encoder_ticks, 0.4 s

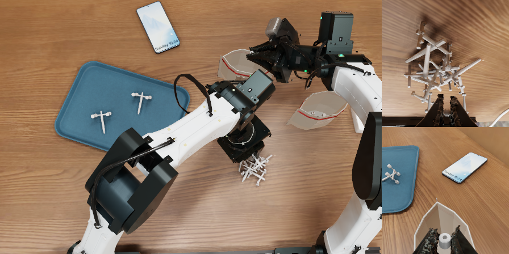R joints -2 113 74 -11 -57 -43, 460 -119 149, 38 82 -42, 90 -43 -3, 8. L joints -47 121 91 -52 26 -79, 241 -112 70, -25 -39 -89, 54 -82 21, 4. Camera 30 40 900, 32 -1 -95, -3 -100 0
2029,3333,2893,1924,1402,1559,8,1517,3430,3087,1451,2347,1150,4

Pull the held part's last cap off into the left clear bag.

2029,3334,2895,1924,1402,1559,0,1518,3429,3084,1452,2346,1150,0
